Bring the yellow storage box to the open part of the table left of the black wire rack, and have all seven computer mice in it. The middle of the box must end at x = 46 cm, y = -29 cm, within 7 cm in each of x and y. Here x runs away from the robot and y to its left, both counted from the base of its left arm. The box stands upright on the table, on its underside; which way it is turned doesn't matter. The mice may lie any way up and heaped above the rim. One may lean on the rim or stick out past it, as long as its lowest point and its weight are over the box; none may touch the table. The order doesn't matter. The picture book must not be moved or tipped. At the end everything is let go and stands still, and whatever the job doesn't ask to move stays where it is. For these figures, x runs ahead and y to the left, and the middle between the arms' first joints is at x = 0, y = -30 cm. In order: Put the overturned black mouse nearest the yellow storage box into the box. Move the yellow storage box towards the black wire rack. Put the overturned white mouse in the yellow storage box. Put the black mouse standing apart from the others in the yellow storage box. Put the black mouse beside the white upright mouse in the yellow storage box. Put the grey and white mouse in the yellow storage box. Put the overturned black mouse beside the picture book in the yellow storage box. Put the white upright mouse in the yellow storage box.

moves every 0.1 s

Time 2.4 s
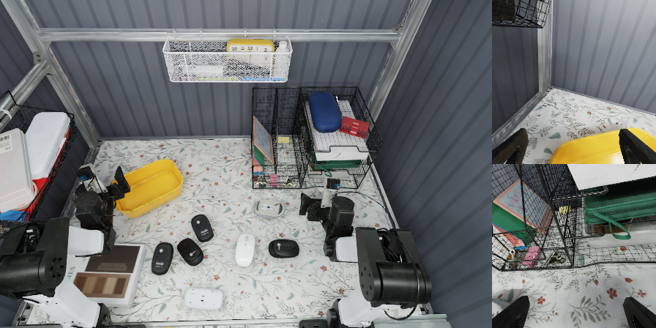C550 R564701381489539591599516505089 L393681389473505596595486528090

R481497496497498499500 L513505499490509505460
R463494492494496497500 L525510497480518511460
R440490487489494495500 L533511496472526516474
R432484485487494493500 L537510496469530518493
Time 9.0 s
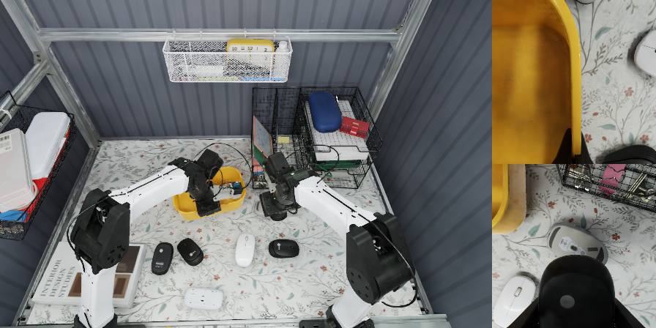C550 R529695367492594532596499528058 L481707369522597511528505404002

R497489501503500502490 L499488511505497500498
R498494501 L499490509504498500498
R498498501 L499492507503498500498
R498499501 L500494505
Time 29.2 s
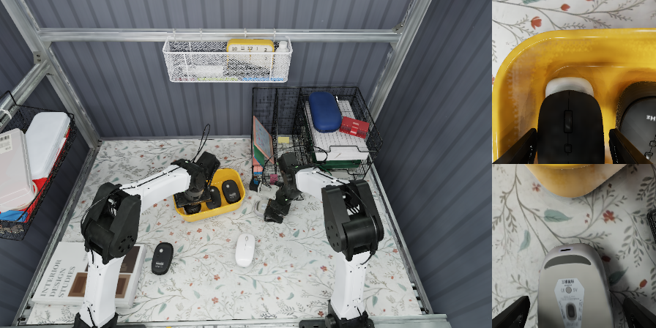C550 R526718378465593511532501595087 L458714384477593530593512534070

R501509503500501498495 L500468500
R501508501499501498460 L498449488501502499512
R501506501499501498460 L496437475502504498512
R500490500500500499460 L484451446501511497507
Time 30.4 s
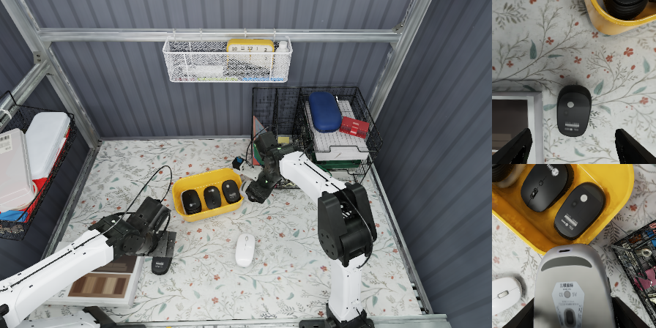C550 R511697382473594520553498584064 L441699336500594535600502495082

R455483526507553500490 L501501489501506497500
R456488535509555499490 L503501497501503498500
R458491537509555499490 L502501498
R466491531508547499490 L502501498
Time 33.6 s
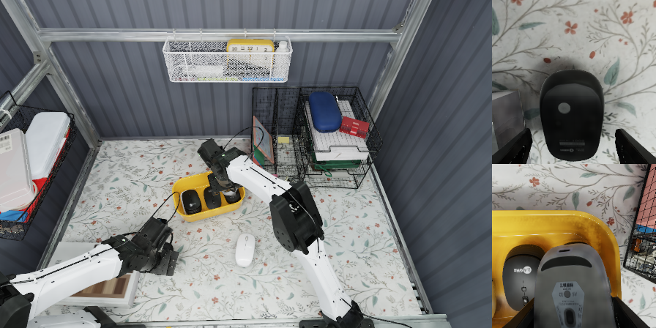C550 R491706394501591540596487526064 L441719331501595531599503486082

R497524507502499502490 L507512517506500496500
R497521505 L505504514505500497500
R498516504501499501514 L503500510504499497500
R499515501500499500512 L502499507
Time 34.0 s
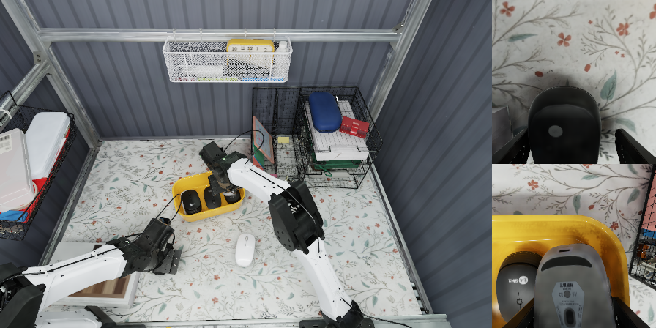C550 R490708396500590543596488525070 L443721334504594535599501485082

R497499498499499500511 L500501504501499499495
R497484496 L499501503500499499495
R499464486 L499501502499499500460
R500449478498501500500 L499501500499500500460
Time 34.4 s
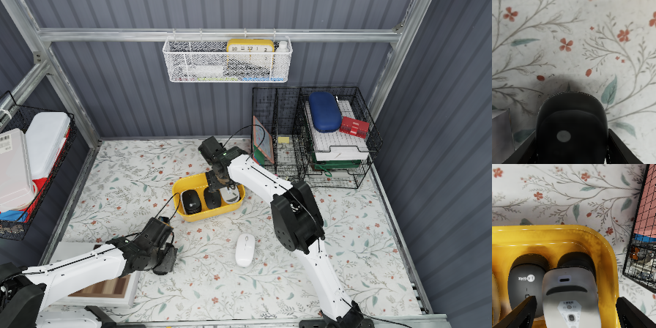C550 R490701396499590544596489525075 L442721335505593536599500486059

R514462455496506500514 L500486500499500500460
R523479436495511501514 L500471500499500500460
R533502422493515501507 L503446504500499500460
R534516423493518502500 L506425510501498500460
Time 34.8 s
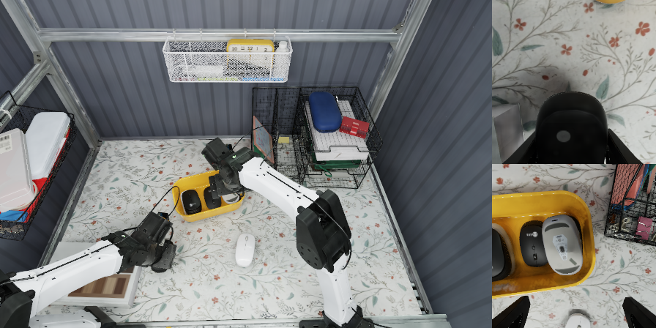C550 R498688377500591541598492517088 L443712337505593536599500486059

R530523429495521503500 L515427527501493500490
R526524431497522505500 L521440539498487502490
R518524436498520505500 L527468551495482504490
R512524439499519505500 L532486558495479504490
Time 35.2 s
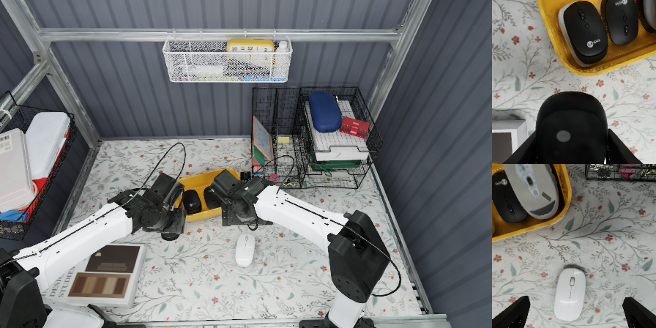C550 R507692353503593537600496501088 L453694354503593536600499496059

R502524452499516503500 L534495563497477503490
R497527460499514502500 L535495566500475502490
R497524477499510500500 L534493565501477501490
R502519488499508498500 L532493561502478502490
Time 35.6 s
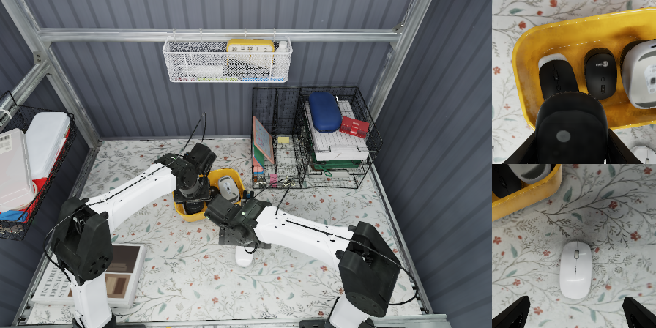C550 R505696342502593537600501491088 L467694378495594534599499517059

R504513496500506498500 L524494547500483502490
R505512498500504497500 L518496535499486503490
R505513497499502496500 L506497513498491504490
R505513497499501496500 L497497500498494505490
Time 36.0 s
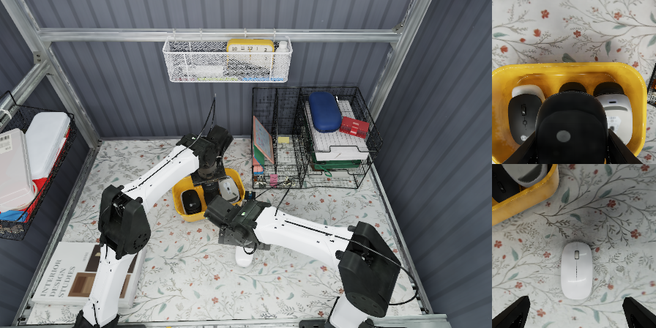C550 R506696342503593538599502487088 L474694392493593535596497528059

R505512496499501496500 L493498491498496505490
R503511497499500496500 L494496493499497504490
R501508498 L497495497500497503490
R500506499 L498495497501497503490
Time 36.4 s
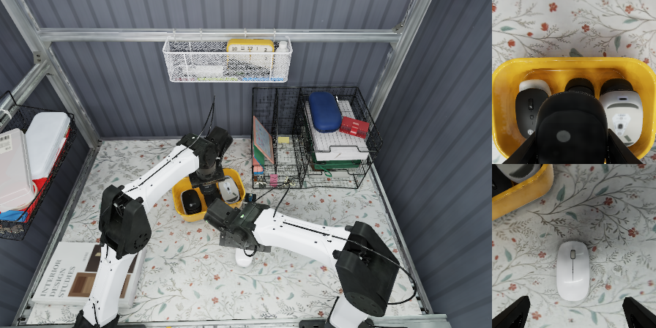C550 R507698341505593537599500487088 L473694390490594532595500530059

R501505499 L499495499501498502490
R501503499
hold
hold
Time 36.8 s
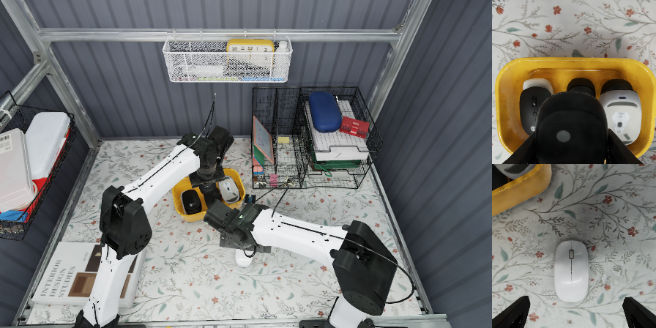C550 R507699341506593537599498487088 L473693390488594533595501531059

hold
L500502501
hold
hold
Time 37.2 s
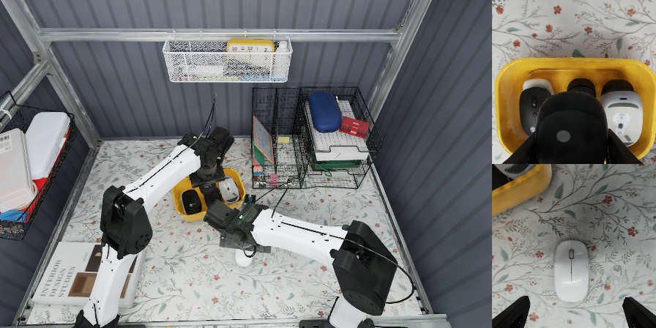C550 R507699341506593537599498487088 L473694390487594533595502531059

hold
hold
R499519501 L500514500
R499538503499500501500 L500528500501502500490
R499551504 L499539499
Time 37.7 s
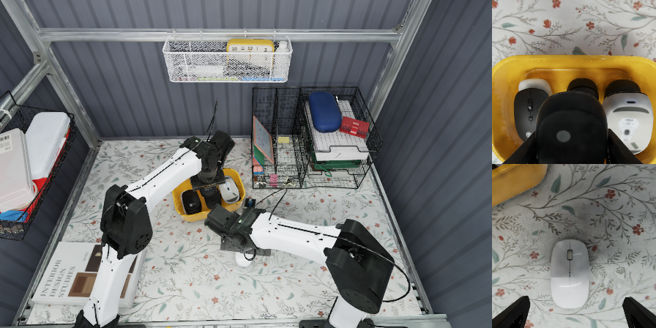C550 R508706340508593536599496487088 L472701389486594531595504531059

R496552507 L499536501502502499490
R491539510501500504500 L503521507505502497490
R489529512502501506500 L505514509506502496490
R492515510501501505500 L505510507506502496490
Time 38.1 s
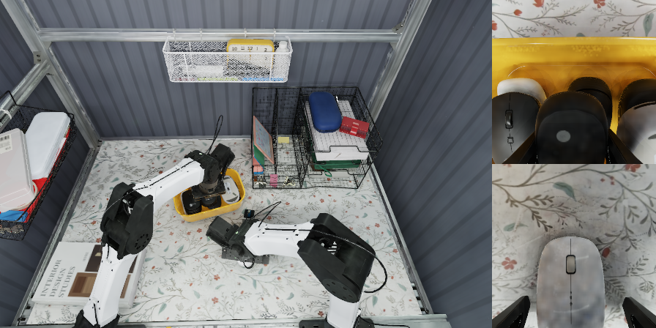C550 R507720341509593535599496487088 L472711389486594531595504531059

R494507507501500504500 L503509504504502497490
R495500505500500504495 L500505500502502499514
R497500504500500503495 L500499499501502499512
R499500502499500502488 L500484498501502499511
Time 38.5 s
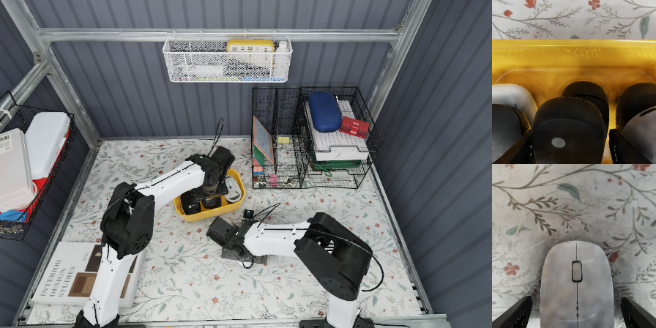C550 R506721342507593537599498486082 L473713390488593534595502530070

R500500501499500501491 L500469497
R500500501499500501460 L493448493
R500499500499500501460 L487431490
R499485500499500501460 L465438478501502499519
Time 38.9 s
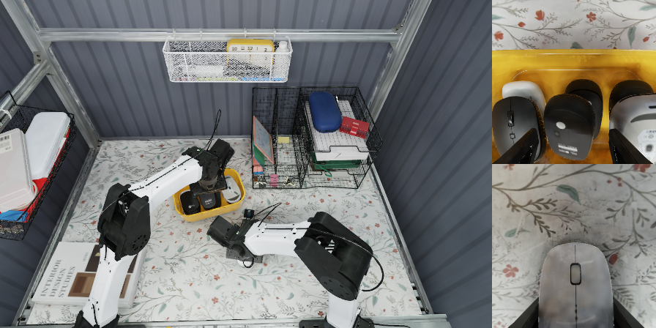C550 R506721342507593536599498486057 L472703389488593534595501530074

R499471500499500501460 L445451469501501499519
R496447503500499501460 L428472462499501500510
R492424507502498502460 L426488464
R478419525505493502490 L433495468501503498500
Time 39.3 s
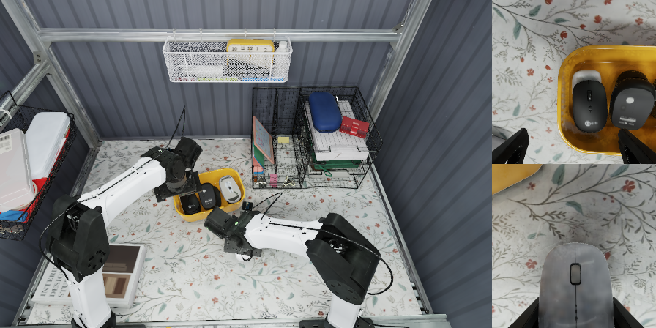C550 R504709344505593536599500488057 L449694377485594532594504533088

R470427537505489500490 L439497470502504497500
R463453548506484497490 L445495473503505497500
R458477554505481495490 L450493477504506496500
R455496557505478494490 L461494481504506497500
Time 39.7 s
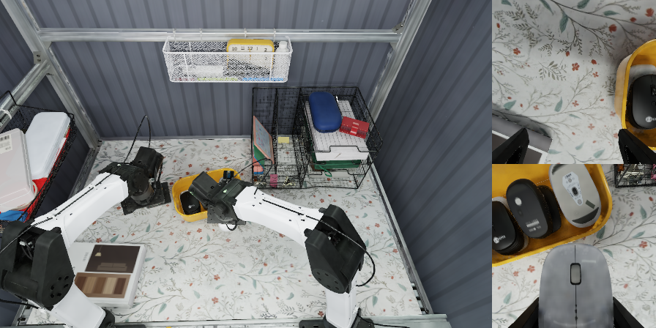C550 R490694361498590543600502501057 L428694367485594531594504534088

R450498561507477495490 L468496483503506497500
R448494560508478499490 L485497490503506497500
R447490558508480501490 L496499495502506497500
R454489548507484502490 L503499498502505497500
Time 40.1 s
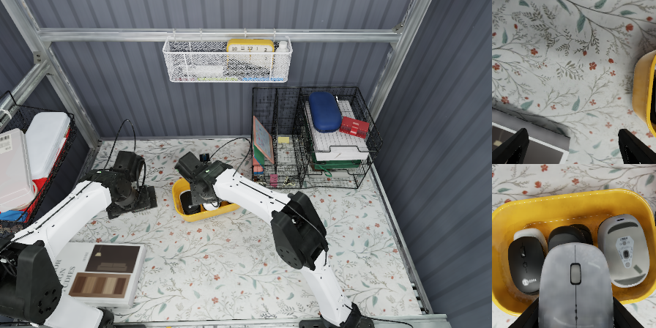C550 R475695380491588547598499520057 L421693364486594533595503532088

R462490540506487501490 L504499499502504497500
R479493521503491500490 L503499498502503497500
R489495508501495500490 L503499498502503498500
R497496500 L502499498502502498500
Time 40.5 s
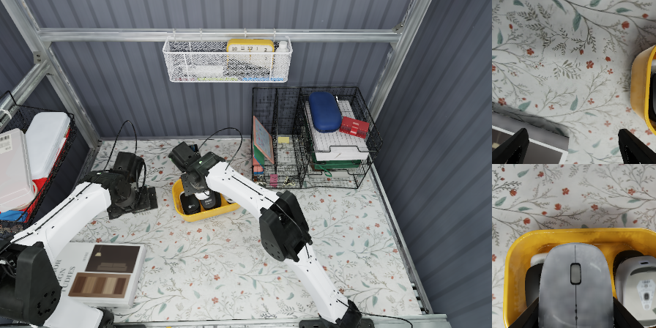C550 R468695387487587548596499529057 L422693364488594533596502529088

R496494500 L501498499
R495493502
R495492503
R495493503
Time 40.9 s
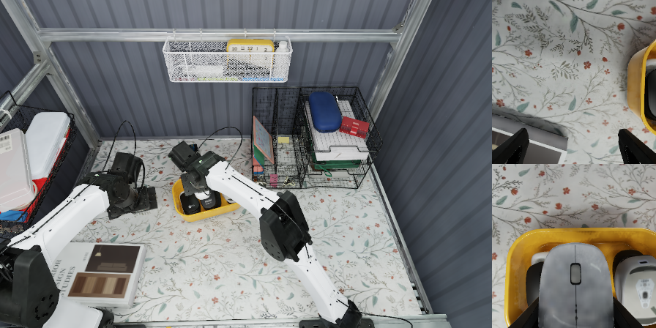C550 R468694387486587548596499529057 L423693364490593535596500529088

R496496502
R498500500
R499502500
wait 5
R498513501
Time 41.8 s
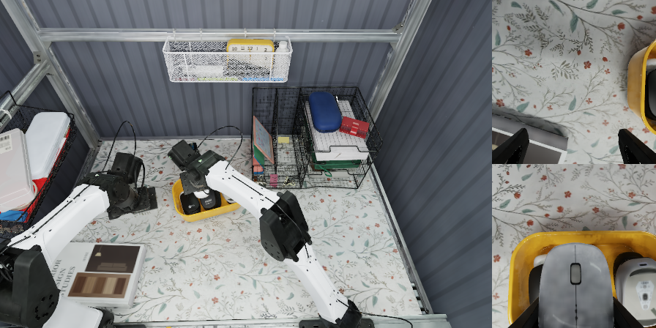C550 R467694388486586548596500529057 L423693364490593535596500529088

R497526501501500499490
R497535501
R497536501
R496526504
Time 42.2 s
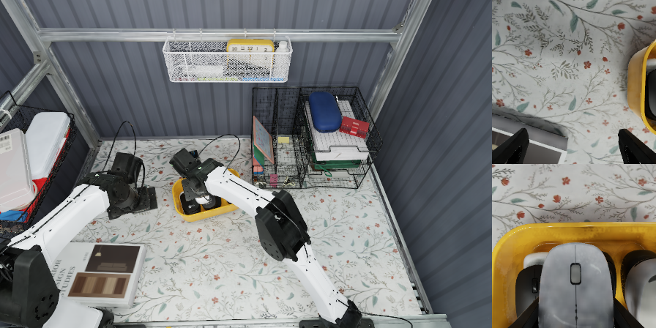C550 R467703388487587547596498529057 L423693364490593535596500529088

R495518504
R497509503502501501514
R499505501502501500512
R501488499501501499511
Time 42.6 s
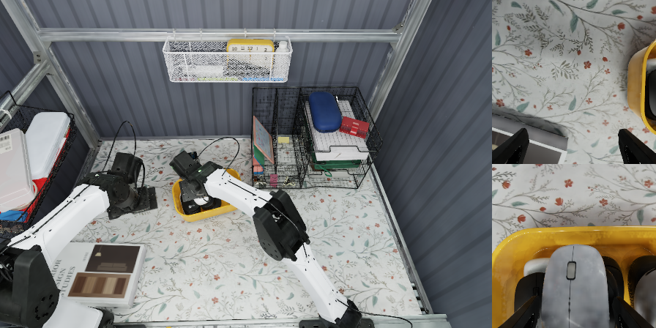C550 R466705389485586549596500529068 L423693364490593535596500529088

R502471497
R515448492500501498520
R527433487500501499520
R552443476499501497511
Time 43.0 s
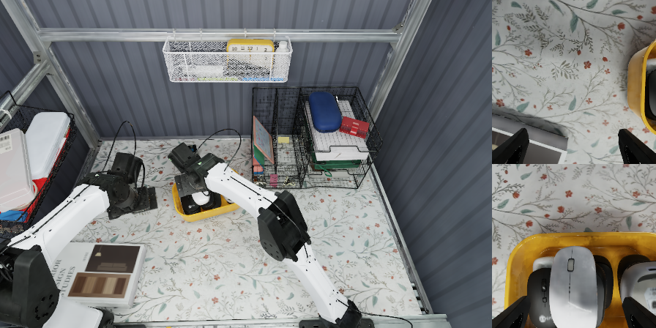C550 R468695388486586549596499529088 L423693364490593535596500529088

R567446471
R569456475
R556464484
R530477493503499503500
